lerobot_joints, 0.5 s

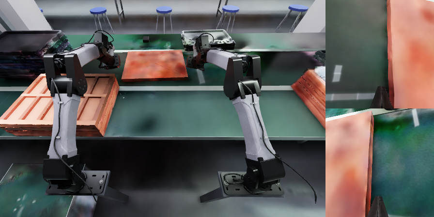R joints 11 151 132 -24 -2 14, 666 -172 49, 70 17 -69, 4 -98 -21, 0. L joints 1 148 133 -35 8 -10, 649 293 54, 62 -13 -77, 5 -98 20, 0. Camera -86 -5 551, 62 2 -79, 1 -100 -1
{"right_j1.pos": 11.3, "right_j2.pos": 151.3, "right_j3.pos": 132.3, "right_j4.pos": -24.0, "right_j5.pos": -1.6, "right_j6.pos": 14.0, "right_grip.pos": 0, "left_j1.pos": 0.5, "left_j2.pos": 148.2, "left_j3.pos": 132.6, "left_j4.pos": -34.9, "left_j5.pos": 7.9, "left_j6.pos": -9.6, "left_grip.pos": 0}

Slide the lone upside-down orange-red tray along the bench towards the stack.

{"right_j1.pos": 11.3, "right_j2.pos": 151.3, "right_j3.pos": 132.3, "right_j4.pos": -24.0, "right_j5.pos": -1.6, "right_j6.pos": 14.0, "right_grip.pos": 0, "left_j1.pos": 0.5, "left_j2.pos": 148.6, "left_j3.pos": 132.9, "left_j4.pos": -35.4, "left_j5.pos": 7.8, "left_j6.pos": -9.7, "left_grip.pos": 0}
